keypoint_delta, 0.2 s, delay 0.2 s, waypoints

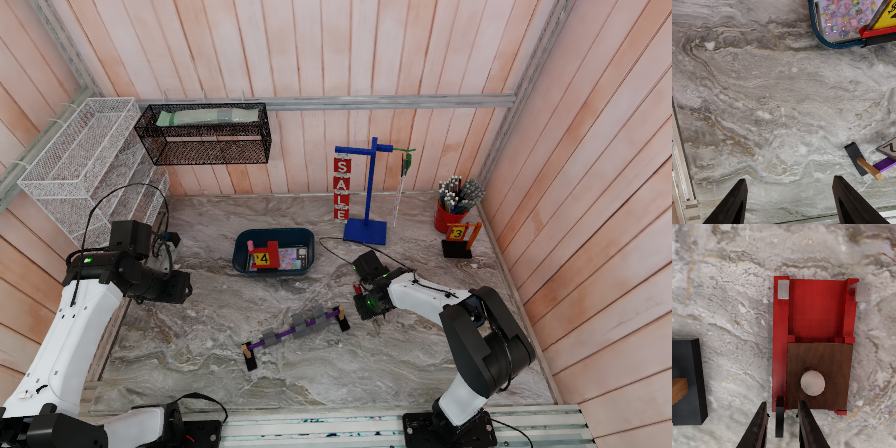R 91 857 410, -10 96 26, 92 -1 38, 21. L -368 685 372, 4 93 36, 99 0 -11, 60. Camera 893, 0 77 64, 100 0 0

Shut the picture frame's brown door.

R502507496496502492504503496 L500501499495499501503499500
